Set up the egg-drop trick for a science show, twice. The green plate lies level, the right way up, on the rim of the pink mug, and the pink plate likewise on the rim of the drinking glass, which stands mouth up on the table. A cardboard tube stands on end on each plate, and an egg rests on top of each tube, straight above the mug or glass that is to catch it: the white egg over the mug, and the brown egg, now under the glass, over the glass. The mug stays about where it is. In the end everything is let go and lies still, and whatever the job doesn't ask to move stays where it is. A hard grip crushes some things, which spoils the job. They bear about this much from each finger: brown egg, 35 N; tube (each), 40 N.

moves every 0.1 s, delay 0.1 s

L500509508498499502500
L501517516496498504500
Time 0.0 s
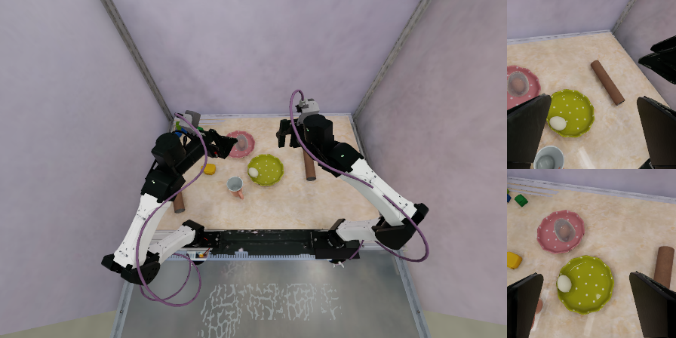C561 R527644377469532589595512528087 L472631362559506580576464446087

L502536532492497509500
L503552546489496513500
L502563557487495517500
L501566560486494518500
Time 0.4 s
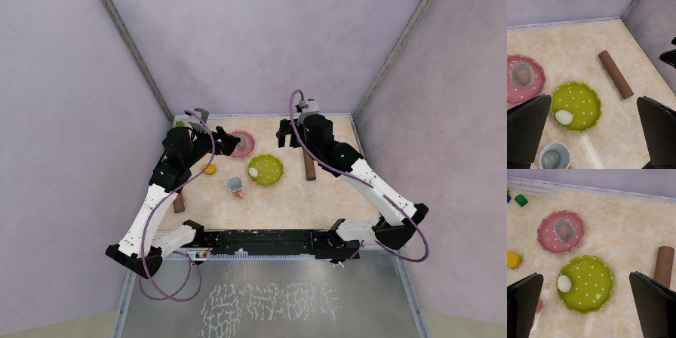C561 R527644377469532589595512528087 L474644373556522580581466452087

L500562560488495518500
L498556560490495518500
L497546559492496517500
L498539562494497517500
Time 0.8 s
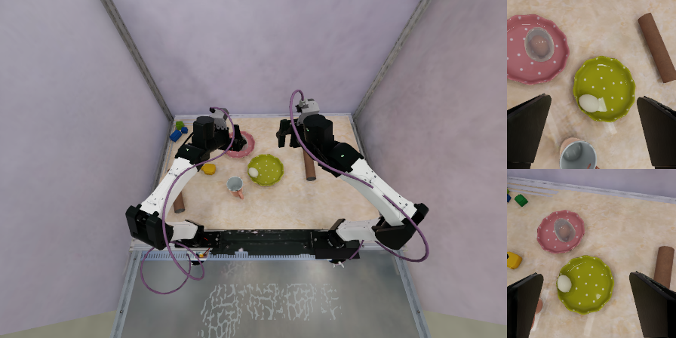C561 R527644377469532589595512528087 L476669388548547574588472461087

L498539563493497517500
L497543562491498518500
L496547561490498519500
L495548560489499519500
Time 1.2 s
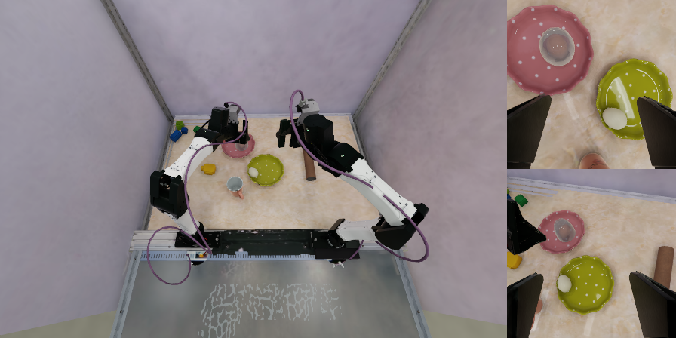C561 R527644377469532589595512528087 L478689409536565566592484465087

L494548556488500518500
L493547553487500518500
L491536540489501515500
L490526528491501512500
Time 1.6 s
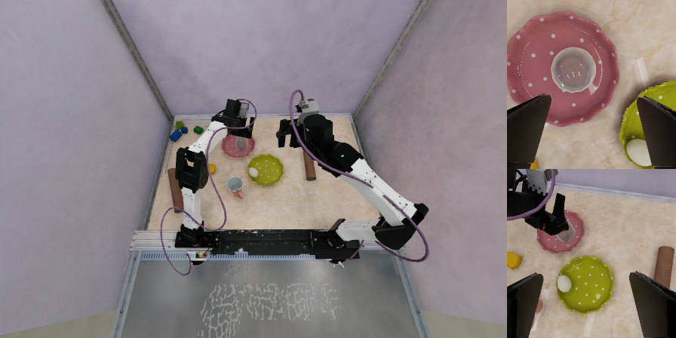C561 R527644377469532589595512528087 L480705426526577558594493466087

L489511510494500508500
L490497503498500505500
L491491500500500503500
L493489502
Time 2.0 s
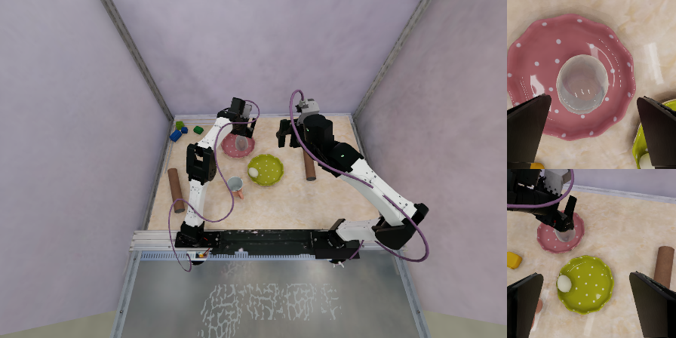C561 R527644377469532589595512528087 L479713429521583552594498465087

L494488504
L494487504
L495488505
L496491504
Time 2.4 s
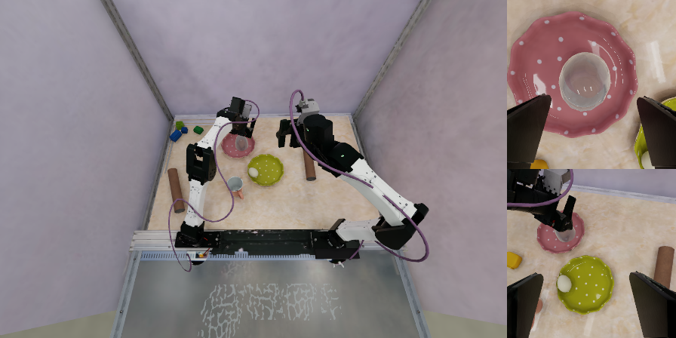C561 R527644377469532589595512528087 L478711430520583552594499465087

L498494502
L500496500
hold
L501498500
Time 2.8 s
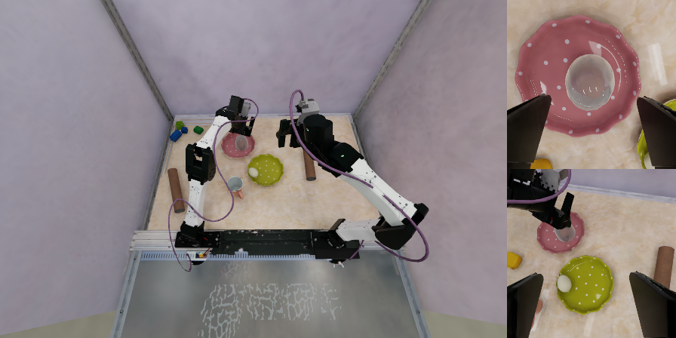C561 R527644377469532589595512528087 L477710430520583553594500466087

L501498500
L501498500
L501498500
L501498500
hold
L501498500
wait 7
L498507500500499500500
L495516501
L495524501
L494529500
L494526501
L495521502
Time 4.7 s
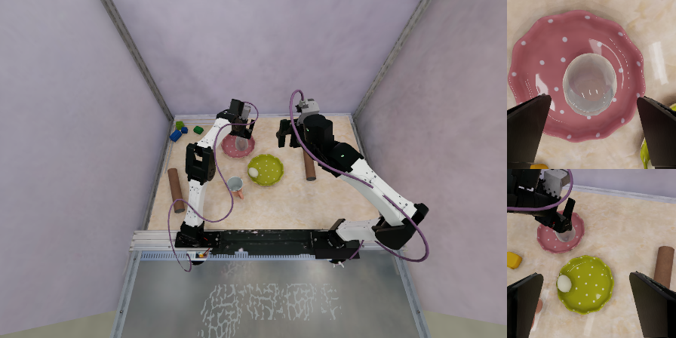C561 R527644377469533589595512528087 L477717430519583552594500466087

L496517503
L497515502
L497514501
L496513501
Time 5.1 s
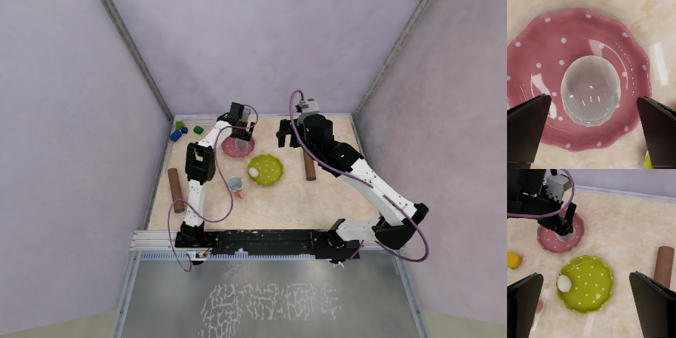C561 R527644377469533589595512528087 L477720430519583553594500466087

L496514500
L496515499
L496515498
L495514498
